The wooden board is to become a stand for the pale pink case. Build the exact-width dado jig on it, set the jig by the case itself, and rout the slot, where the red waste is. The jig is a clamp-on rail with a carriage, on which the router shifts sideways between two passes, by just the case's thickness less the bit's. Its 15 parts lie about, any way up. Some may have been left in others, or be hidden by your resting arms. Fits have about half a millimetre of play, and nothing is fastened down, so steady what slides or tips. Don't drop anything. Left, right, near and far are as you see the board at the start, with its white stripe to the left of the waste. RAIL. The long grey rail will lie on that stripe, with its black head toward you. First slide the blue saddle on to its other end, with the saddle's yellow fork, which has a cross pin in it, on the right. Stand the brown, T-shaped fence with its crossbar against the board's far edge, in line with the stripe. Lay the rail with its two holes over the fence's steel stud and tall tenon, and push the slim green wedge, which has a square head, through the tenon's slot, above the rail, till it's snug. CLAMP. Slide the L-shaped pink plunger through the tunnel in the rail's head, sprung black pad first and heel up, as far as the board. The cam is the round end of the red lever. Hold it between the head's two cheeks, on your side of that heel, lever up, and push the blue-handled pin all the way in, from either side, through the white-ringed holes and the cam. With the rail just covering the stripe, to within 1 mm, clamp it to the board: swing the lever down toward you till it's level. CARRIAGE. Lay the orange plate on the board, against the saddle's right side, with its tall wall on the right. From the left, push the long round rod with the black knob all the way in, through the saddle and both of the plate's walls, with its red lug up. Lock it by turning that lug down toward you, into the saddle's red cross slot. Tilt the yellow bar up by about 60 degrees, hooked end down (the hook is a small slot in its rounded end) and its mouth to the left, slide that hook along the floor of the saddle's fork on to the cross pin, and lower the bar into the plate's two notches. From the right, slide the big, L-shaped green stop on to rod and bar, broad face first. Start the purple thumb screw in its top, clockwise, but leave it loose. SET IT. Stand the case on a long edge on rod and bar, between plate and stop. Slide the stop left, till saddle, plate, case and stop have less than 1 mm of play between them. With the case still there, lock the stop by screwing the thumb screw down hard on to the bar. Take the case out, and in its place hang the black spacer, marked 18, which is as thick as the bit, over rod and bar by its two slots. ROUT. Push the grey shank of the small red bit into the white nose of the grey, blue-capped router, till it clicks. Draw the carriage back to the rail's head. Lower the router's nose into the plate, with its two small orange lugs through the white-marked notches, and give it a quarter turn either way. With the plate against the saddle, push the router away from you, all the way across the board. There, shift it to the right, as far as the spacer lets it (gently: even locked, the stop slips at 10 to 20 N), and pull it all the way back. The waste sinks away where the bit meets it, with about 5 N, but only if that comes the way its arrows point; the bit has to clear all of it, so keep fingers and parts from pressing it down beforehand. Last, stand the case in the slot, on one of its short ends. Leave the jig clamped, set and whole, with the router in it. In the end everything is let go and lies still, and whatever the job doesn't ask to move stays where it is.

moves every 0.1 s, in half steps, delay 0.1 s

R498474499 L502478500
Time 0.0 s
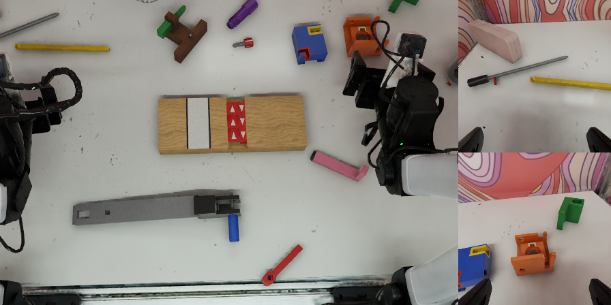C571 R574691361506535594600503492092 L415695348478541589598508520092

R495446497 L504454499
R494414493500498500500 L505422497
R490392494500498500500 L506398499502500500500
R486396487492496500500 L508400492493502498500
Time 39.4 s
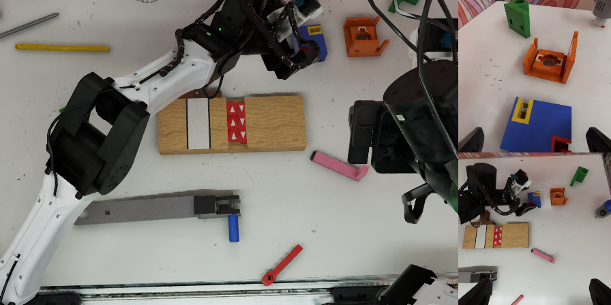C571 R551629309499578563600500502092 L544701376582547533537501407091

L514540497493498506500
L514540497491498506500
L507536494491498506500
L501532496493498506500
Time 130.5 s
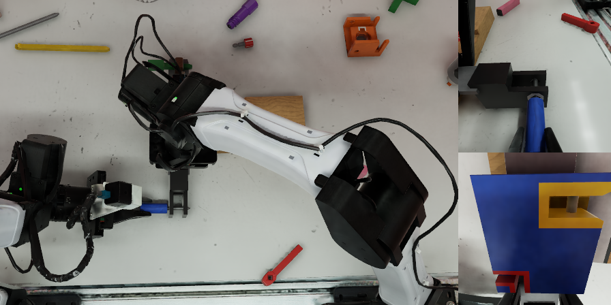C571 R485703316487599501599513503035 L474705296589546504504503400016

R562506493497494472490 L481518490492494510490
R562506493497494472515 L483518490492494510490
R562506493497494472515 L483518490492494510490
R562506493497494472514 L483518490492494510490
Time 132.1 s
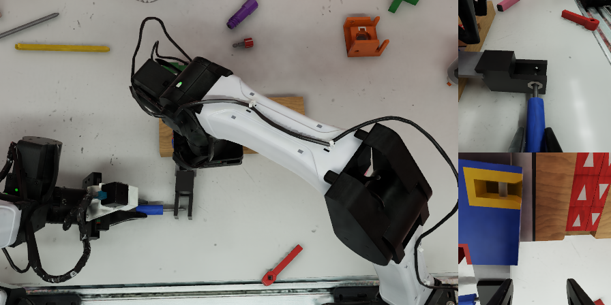C571 R500698314510599496599490507050 L472706295588547505505501400016

R443480510506502525500 L497510495495498505490
R439484513509502527500 L497510495495498505490
R438484515509502529500 L497510495497498505490
R440486515509502527500 L497510495497498505490
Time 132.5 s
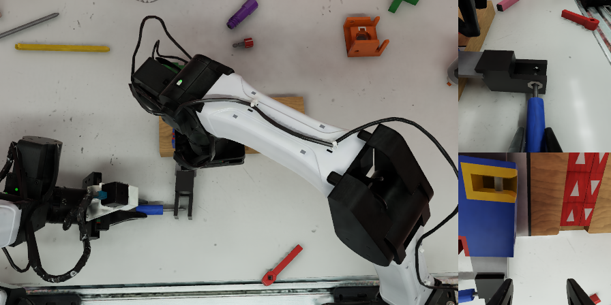C571 R501696314511599496599490507050 L472706295588547505505501400016

R448488515508504525500 L497510495497498505490
R460492512507504519500 L497510495497498505490
R473496507505502513500 L497510495497498505490
R482500502502500508500 L497510495497498505490
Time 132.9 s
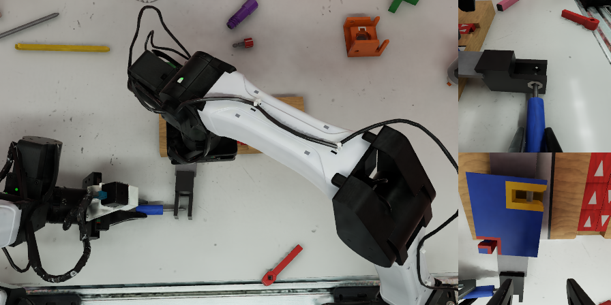C571 R496695316502600498600498506050 L472706295588547505505501400016

R492502500 L497510495
L497510495
L497510495
R504502499 L497510495
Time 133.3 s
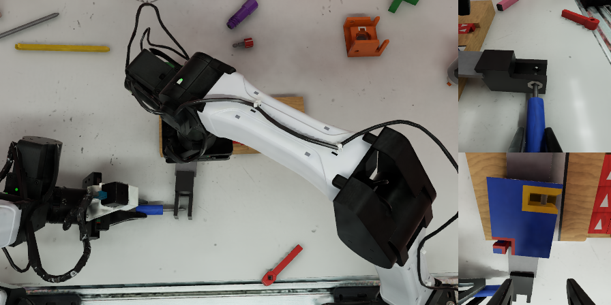C571 R494694316498600499600502506050 L472706295588547505505501400016

R504502499 L497510495
R504502499 L497510495
R504502499 L499510494
R504502499 L497510495
R504502499 L497510495
R504502499 L497510495
R504502499 L499510494
R494508499500506498500 L497506497
R484512500500510498500 L497504497499500502490
R472518503500518498500 L498502499
R464528503500520498500 L500500498500500500490
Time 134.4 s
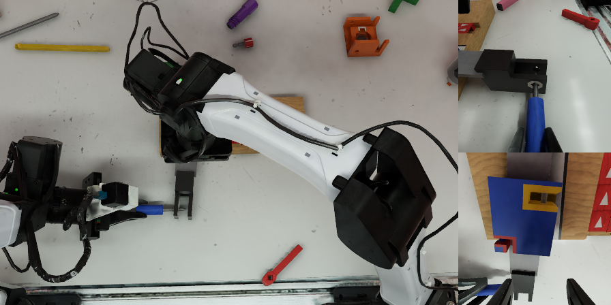C571 R493693316498600500600502504050 L472706295588547505505501400016

R474536502497518497500
R488544501497512495500
R495544503497508497500
R495540503499506496500
